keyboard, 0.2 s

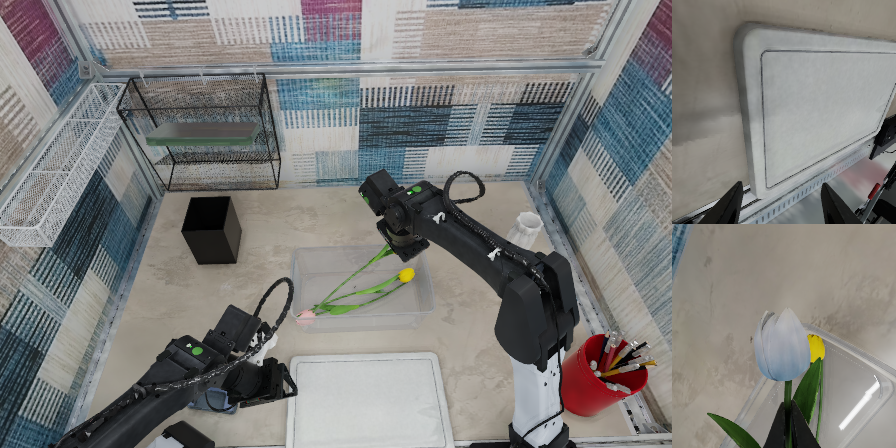R 133 713 528, 16 90 41, 53 28 -80, 3. L -123 794 231, 53 85 0, 85 -53 2, 53. Camera 872, -2 77 63, 100 2 0

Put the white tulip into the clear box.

R> a1 f1 w2 e2 j1 x3
